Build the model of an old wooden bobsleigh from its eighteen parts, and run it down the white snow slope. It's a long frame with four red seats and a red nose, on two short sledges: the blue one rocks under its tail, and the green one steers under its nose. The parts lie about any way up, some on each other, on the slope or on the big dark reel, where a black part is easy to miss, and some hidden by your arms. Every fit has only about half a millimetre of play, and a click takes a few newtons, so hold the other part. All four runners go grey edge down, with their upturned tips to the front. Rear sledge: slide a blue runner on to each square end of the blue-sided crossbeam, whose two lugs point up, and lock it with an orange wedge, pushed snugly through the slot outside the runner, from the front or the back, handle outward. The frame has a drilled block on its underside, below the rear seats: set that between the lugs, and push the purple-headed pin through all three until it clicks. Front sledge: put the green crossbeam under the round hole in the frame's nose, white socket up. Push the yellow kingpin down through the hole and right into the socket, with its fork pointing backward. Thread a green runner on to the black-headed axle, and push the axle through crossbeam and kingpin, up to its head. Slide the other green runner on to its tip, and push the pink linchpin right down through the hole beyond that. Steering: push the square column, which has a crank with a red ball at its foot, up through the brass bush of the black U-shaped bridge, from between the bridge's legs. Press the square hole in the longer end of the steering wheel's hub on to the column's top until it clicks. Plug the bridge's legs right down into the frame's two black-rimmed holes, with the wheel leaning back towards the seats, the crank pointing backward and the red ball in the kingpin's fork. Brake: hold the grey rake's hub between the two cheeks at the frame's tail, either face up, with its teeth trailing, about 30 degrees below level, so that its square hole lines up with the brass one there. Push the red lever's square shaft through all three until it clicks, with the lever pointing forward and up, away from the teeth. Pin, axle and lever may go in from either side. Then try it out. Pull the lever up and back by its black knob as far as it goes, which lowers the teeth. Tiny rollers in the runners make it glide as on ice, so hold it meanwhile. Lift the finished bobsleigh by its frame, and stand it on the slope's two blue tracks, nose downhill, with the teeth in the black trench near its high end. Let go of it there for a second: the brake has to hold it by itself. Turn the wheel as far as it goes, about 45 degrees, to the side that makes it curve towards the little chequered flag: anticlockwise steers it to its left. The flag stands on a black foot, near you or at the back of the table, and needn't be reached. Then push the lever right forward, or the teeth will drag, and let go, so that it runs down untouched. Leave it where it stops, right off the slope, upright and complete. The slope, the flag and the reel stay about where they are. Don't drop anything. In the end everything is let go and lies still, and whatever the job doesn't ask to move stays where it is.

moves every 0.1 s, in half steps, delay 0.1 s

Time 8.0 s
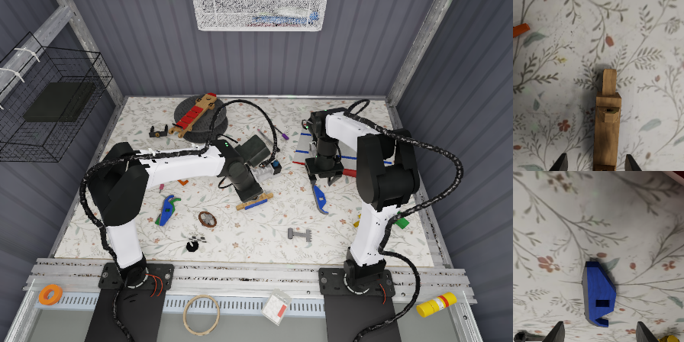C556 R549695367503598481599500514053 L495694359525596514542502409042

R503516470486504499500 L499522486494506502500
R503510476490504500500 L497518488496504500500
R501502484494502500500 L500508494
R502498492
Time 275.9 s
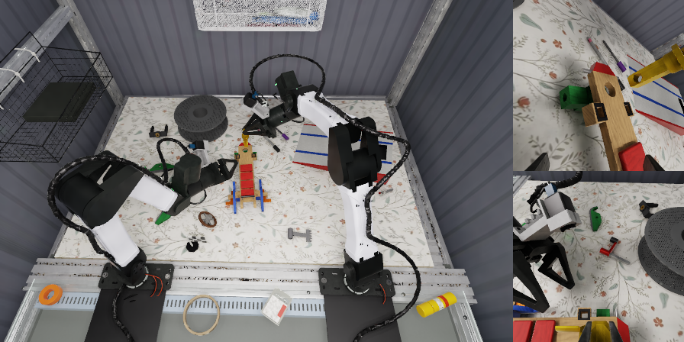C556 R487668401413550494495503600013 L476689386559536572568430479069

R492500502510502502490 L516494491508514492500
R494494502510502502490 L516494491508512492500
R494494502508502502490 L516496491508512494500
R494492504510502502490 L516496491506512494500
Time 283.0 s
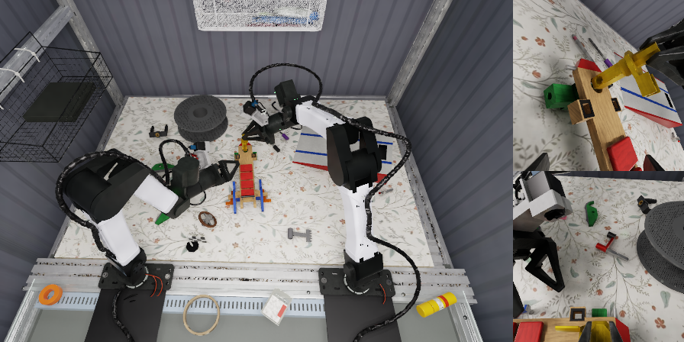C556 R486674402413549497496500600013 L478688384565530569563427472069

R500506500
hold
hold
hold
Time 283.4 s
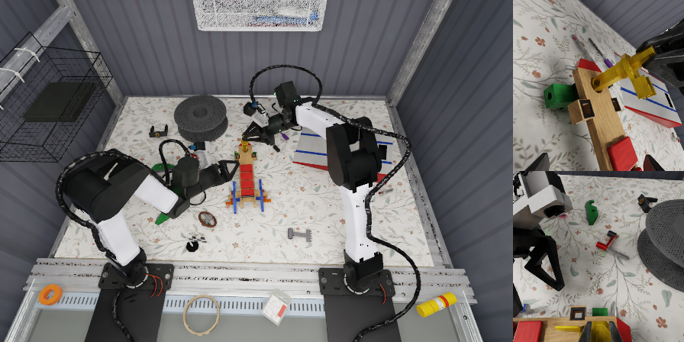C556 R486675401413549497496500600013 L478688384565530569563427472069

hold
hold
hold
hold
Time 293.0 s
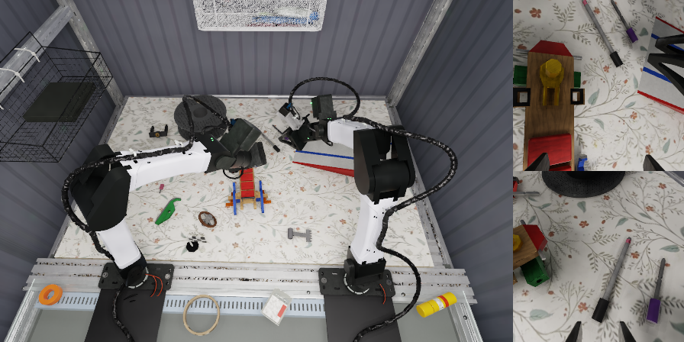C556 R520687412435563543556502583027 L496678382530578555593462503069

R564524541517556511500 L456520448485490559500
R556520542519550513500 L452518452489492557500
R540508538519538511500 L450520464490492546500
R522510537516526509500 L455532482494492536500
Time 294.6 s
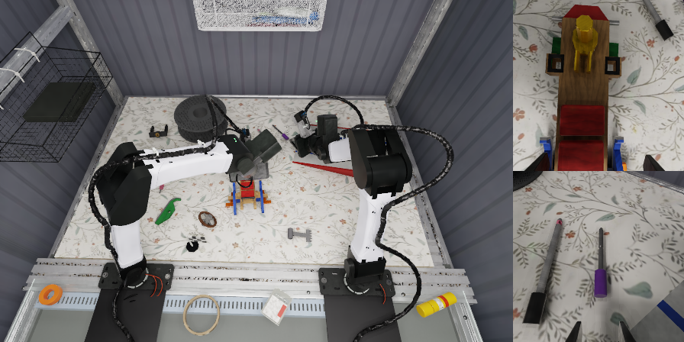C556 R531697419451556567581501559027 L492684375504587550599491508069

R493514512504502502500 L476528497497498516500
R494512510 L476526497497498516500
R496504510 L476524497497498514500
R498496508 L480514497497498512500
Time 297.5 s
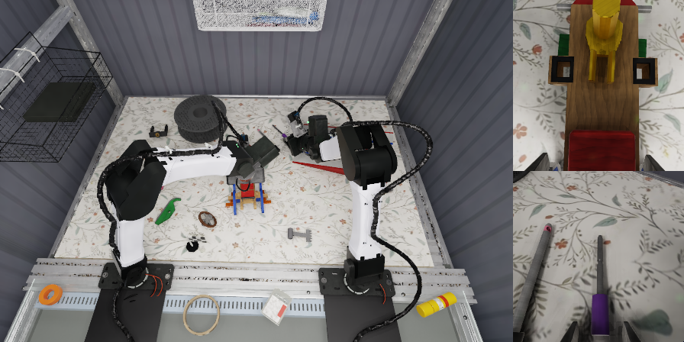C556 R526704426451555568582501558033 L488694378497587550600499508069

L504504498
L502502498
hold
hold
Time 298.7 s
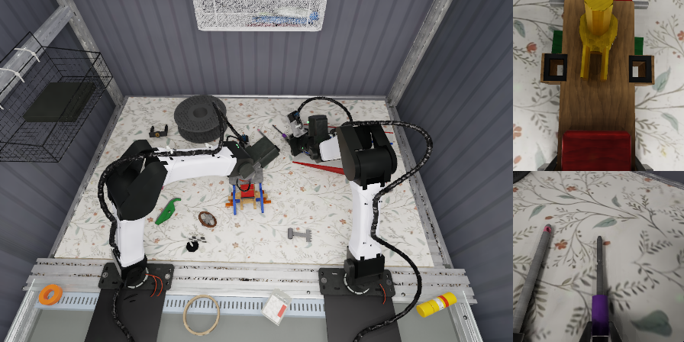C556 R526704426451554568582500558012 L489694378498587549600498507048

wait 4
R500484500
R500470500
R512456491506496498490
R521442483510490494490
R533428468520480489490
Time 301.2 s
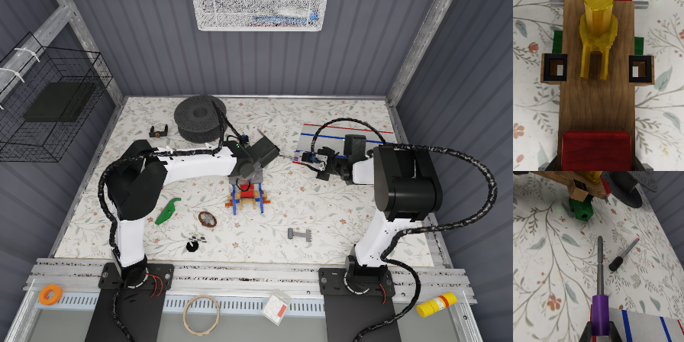C556 R534692390425543550521444580012 L489694378497587549600499507048

R481512399516462497490
R484510405512466499490
R480510405512466501490
R478508411512468505490
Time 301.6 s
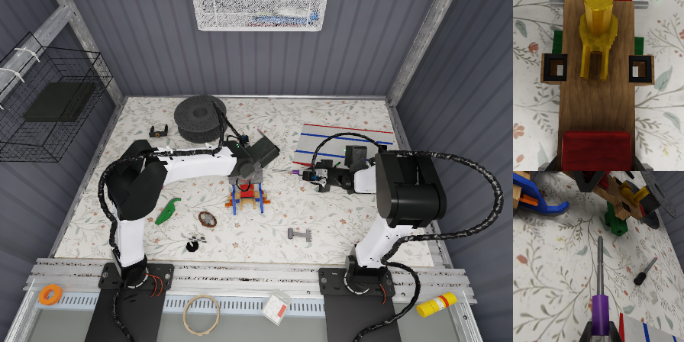C556 R532694379420542542507437577012 L489694378497587549600499507048

R478508411510470506490
R474504421508474506490
R471498435508478506490
R471498441504482508490
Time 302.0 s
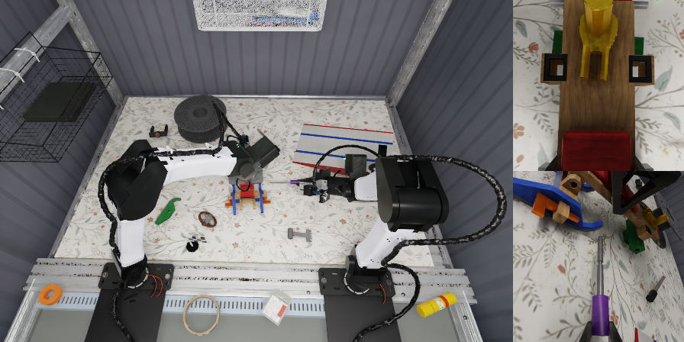C556 R530695371416540536499431573012 L489694378497587549600499507048

R472498447502484508490
R480498457500488508490
R480494465500490508490
R478494467498492508490
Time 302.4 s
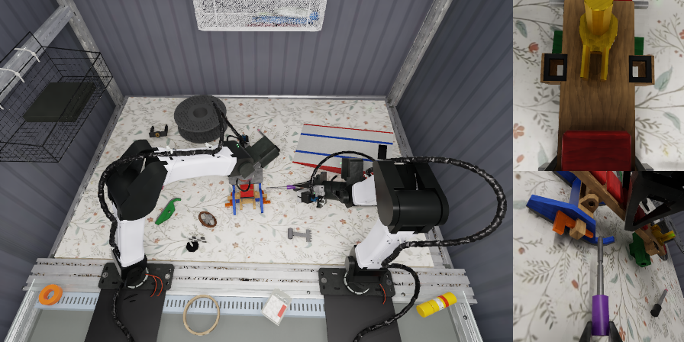C556 R527695367414538534495429570012 L489694378497587549600499507048

R476496467494492508490
R477496469492494506490
R483498473492496506490
R491502472490498504490
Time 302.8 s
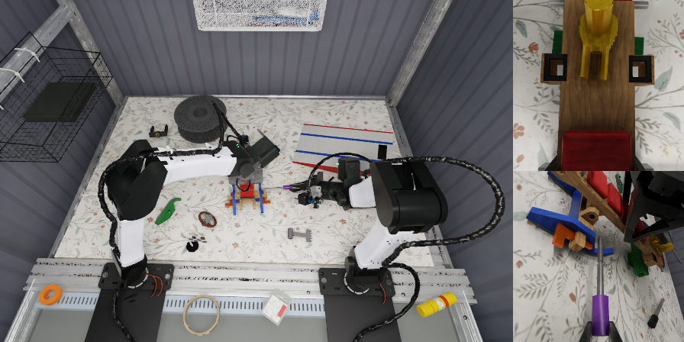C556 R523694366412536532494427568012 L489694378497587549600499507048

R497504474490500504490
R499504476490500502490
R499506476490500502490
R499506476490498502490
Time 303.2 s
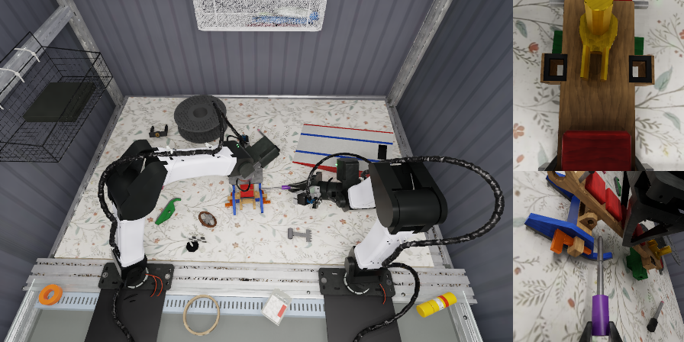C556 R523694366412535532495427568012 L489694378497587549600499507048

R499506478492498502490
R499504484492498502490
R499504488494498502490
R498502492
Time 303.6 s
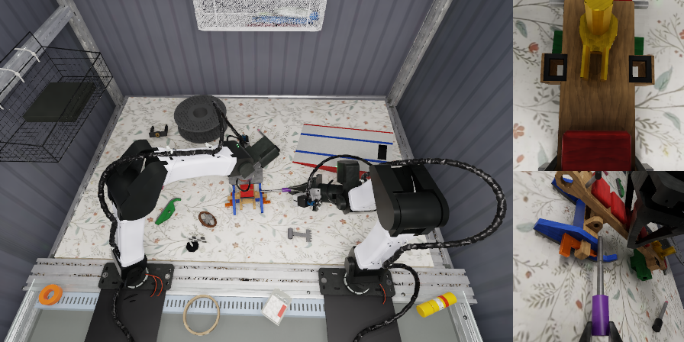C556 R523694364412536531496428569012 L489694378497587549600499507048

R498500494
R498500494
hold
hold
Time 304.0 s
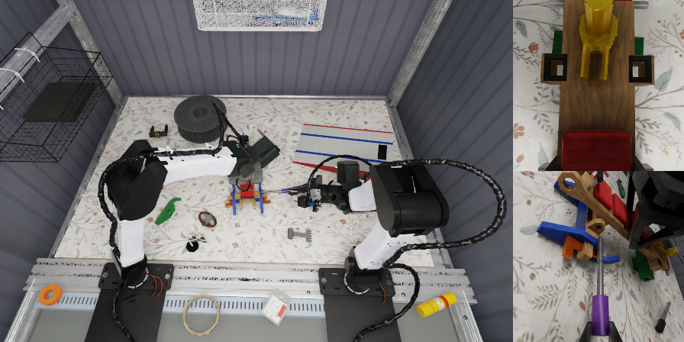C556 R523695363412536531496429570012 L489694378497587549600499507048

hold
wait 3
R498500498498498500490
R494500498
R492500498
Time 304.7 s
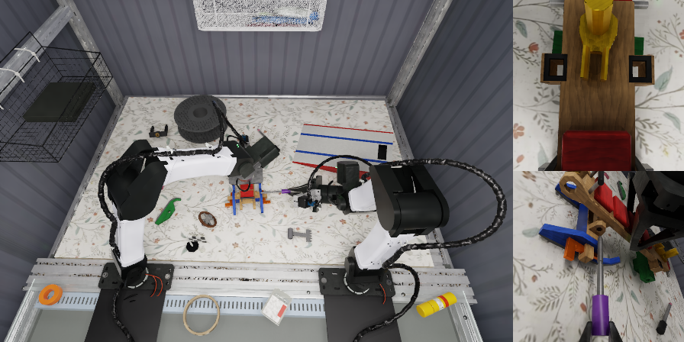C556 R522694363411535530496429571012 L489694378497587549600499507048

R490498500
R492498504
R496498506
R500498508
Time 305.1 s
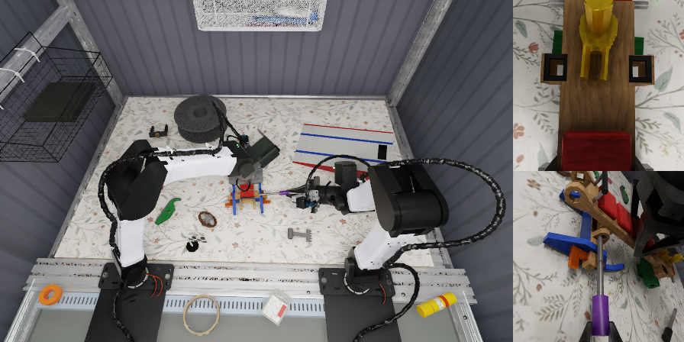C556 R520695361411535527495431572012 L489694378497587549600499507048

R502500510
R502500508
R502500508
R502500508
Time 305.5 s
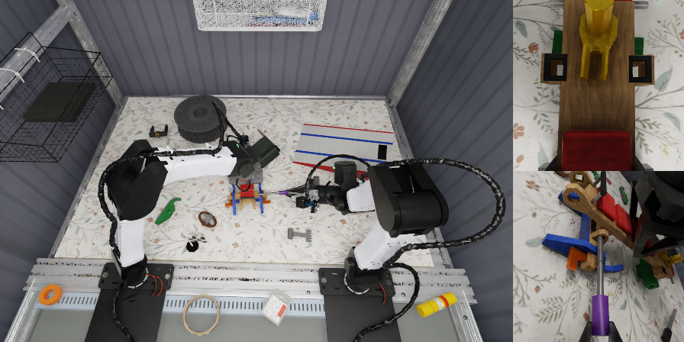C556 R520694361410535527495431572012 L489694378497587549600499507048

R502502506
R502502506
R502502504
hold
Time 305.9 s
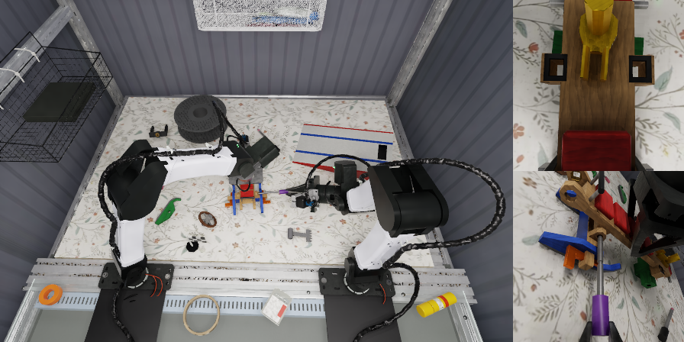C556 R520694362411535528495430571012 L489694378497587549600499507048

hold
hold
hold
hold
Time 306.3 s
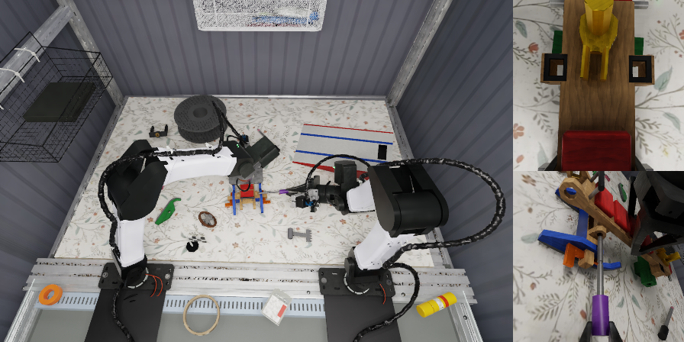C556 R521694362411536529495430571012 L489694378497587549600499507048

hold
hold
hold
hold
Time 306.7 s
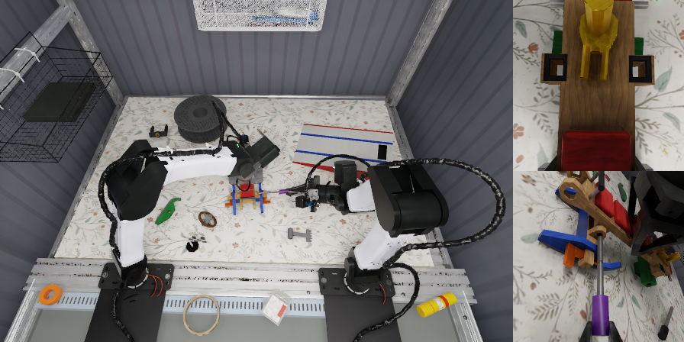C556 R521694362411536529495430571012 L489694378497587549600499507048

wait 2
R498502500
hold
R496502500
R496502498
R494502498
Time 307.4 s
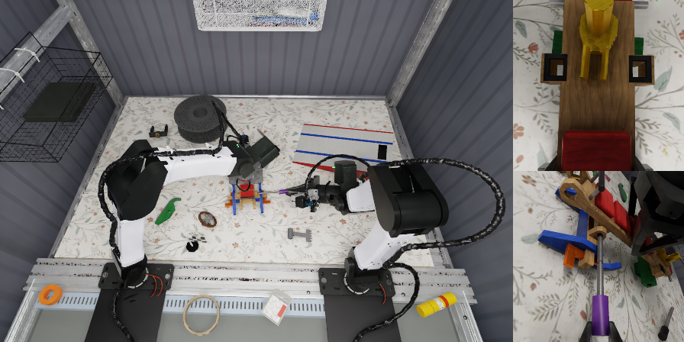C556 R520694362411536529495430571012 L489694378497587549600499507048

R496502500
R494502500
R494504498
R494504498
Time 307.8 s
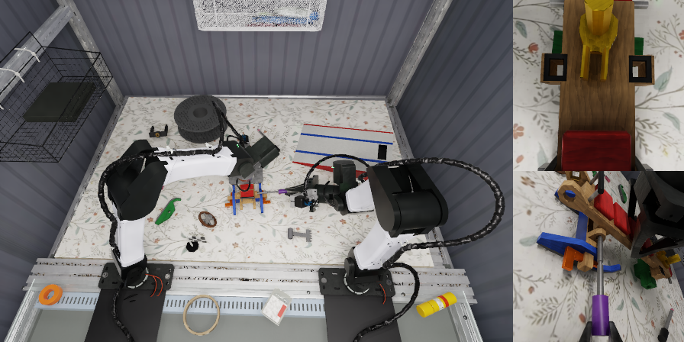C556 R520694362411535529495430571012 L489694378497587549600499507048

R494504498
R496502498
hold
hold
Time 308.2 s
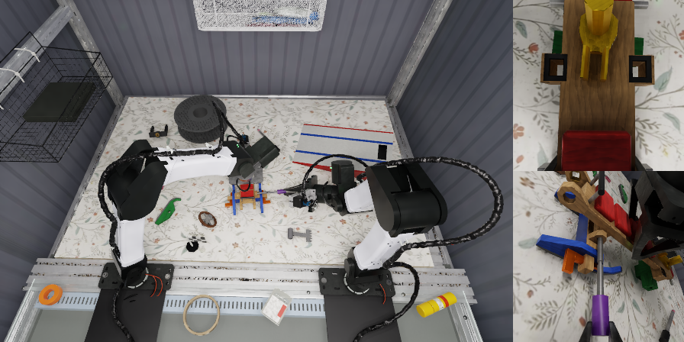C556 R519694362411536529495430571012 L489694378497587549600499507048

hold
hold
hold
hold
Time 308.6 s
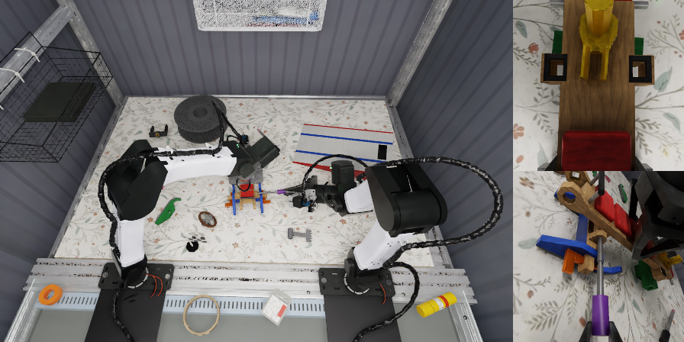C556 R519694362411536529495430571012 L489694378497587549600499507048

hold
hold
R494502498
R488502499
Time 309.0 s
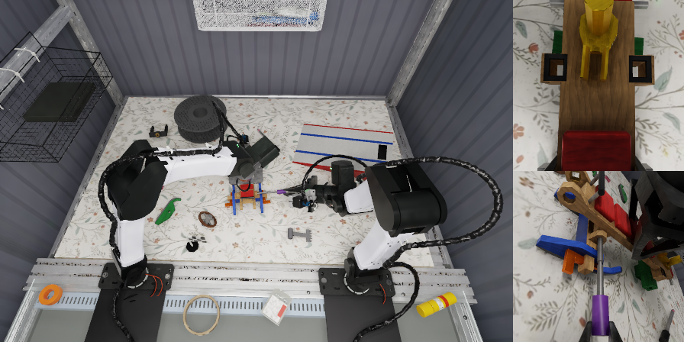C556 R519694362411536529495430571012 L489694378497587549600499507048

R488500499
R490500500
R490500498
R492500498
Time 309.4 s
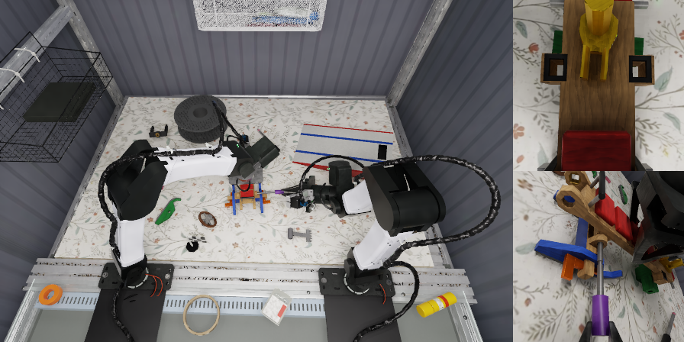C556 R517694362411536529495430571012 L489694378497587549600499507048

R494500498
R496500496
R496500496 L504502498
R496500496 L504502498
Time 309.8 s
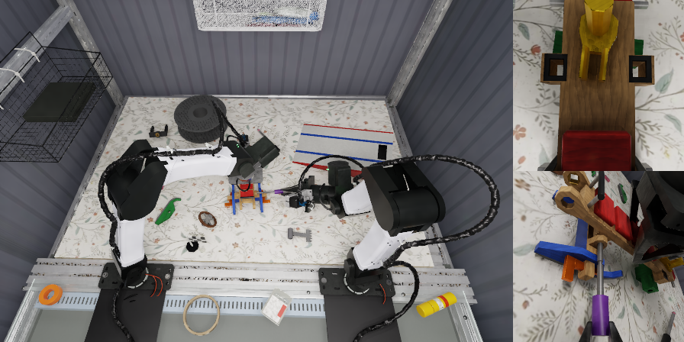C556 R517694362411536530496430571012 L488694378497587549600500507048

R496500496 L504502498
R496500496 L504502498
R496500496 L504500498
R496500496 L504502498
R498500496
R498500496
R498502496
R498502496
R498500496500498502508
R498502496
R498500496
R498500496
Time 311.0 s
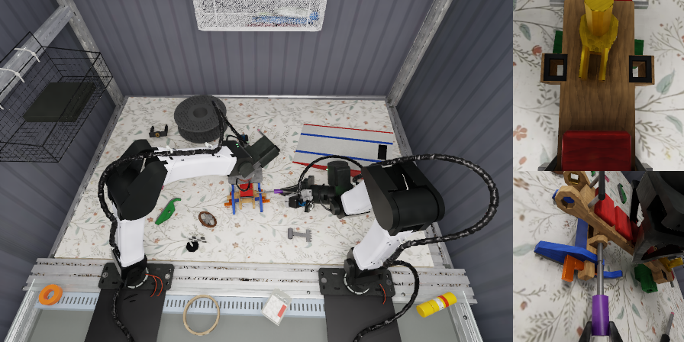C556 R516694363412536530496429571013 L488694378496587549600500507048

R500500496
R500500496
R500500496
R500500496
R498500496
R500500496
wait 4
R496500498 L504500498
R492500498 L506500494500496500490
R488500499 L506498494500496502490
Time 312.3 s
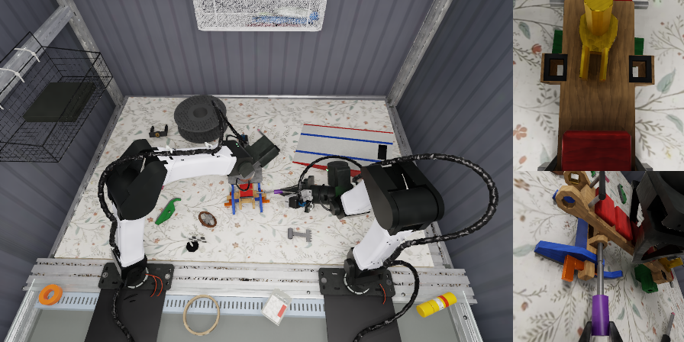C556 R516695362411535530496429571013 L488694378497587549600500507048

R486500499 L504498494498496506490
R488500503 L502498498500500506490
R494500506 L498498502500504506490
R492500506 L500500502500506502490
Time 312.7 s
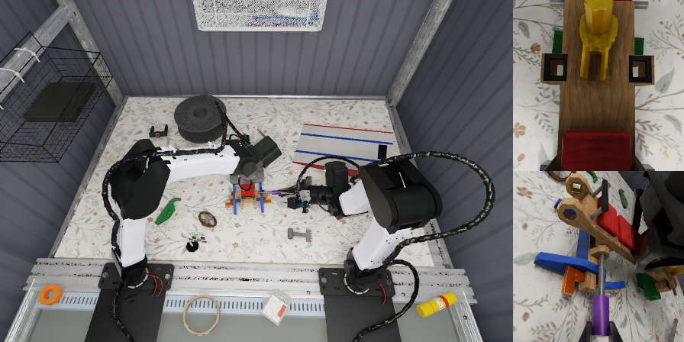C556 R514694362410535528495430571013 L489694378495587548600502508048

R492500508 L502500502500508500490
R492500508 L502500502502506494490
R492500508504502498500 L502502502502506490490
R492500508 L502502500501502488490
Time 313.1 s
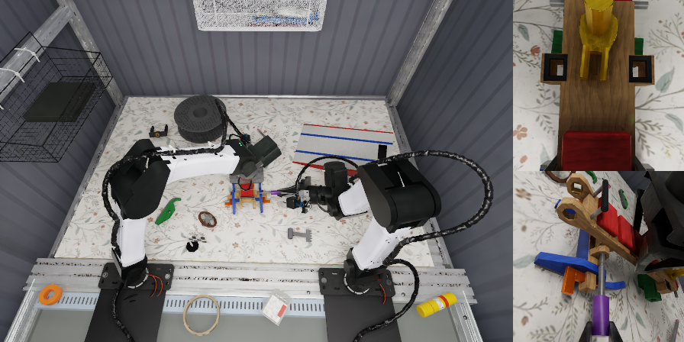C556 R514695362410534528495430572013 L489694378495587548600502506048

R494498508 L502502498501498486490
R496498508 L502502494502496490490
R496498508 L502502492500494492490
R496500508 L502500492500496496490
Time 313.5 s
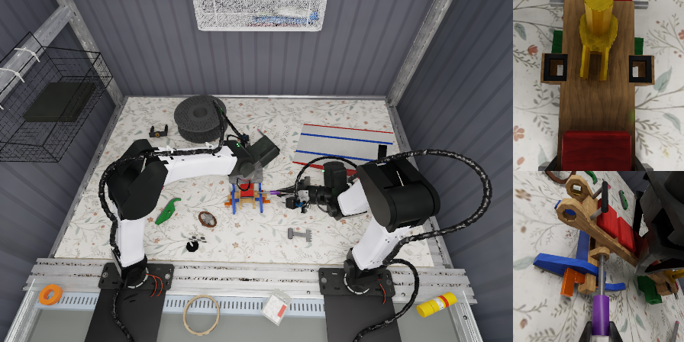C556 R513695362410534528495430571013 L489694378497587549600500506048

R498498508 L502500496500498500490
R498500508 L502500496
R500500508 L502500496
R502500508 L502500496
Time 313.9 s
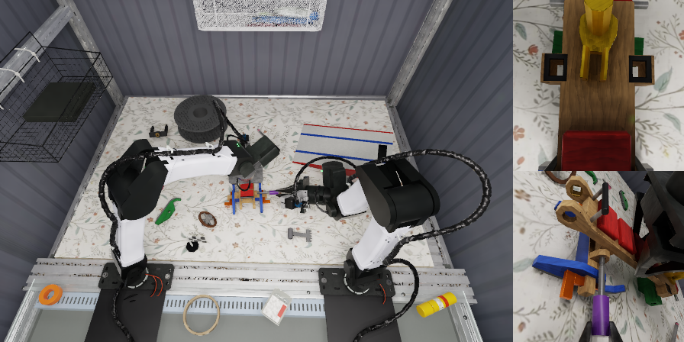C556 R512694362410534528495429571013 L489694378497587549600500506048

R504500508 L502500496
R504500508 L502500496
R504500506 L502500496
R504500506 L502500496
